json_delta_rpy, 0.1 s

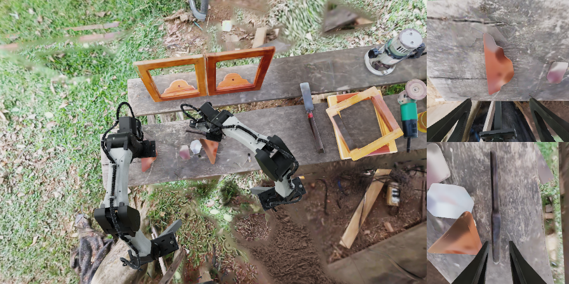R 378 -127 40, 9 14 -99, 83 -55 0, 33. L 398 188 107, -1 1 -100, -27 -96 0, 92. Camera 154 -36 1093, 17 -7 -98, -38 -92 0

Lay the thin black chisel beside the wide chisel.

{"right": {"position": {"x": -0.1, "y": 0.2, "z": -4.2}, "grip": 0.36}}
